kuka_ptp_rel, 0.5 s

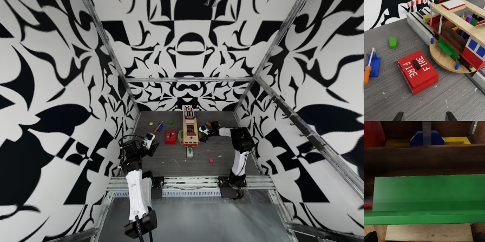R joints 11 118 65 -10 -65 -61, 368 -81 72, 1 93 -38, 100 -1 -1, 87. L joints 21 33 41 -47 45 31, 212 255 242, 74 -49 -46, -55 -84 0, 36. Camera -116 79 904, 62 -1 -78, -1 -100 1

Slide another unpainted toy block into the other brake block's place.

R: PTP_REL {A1 0.01, A2 0.03, A3 0.07, A4 -0.07, A5 -0.06, A6 -0.08}
R: GRIP(86.8)
L: GRIP(36.9)
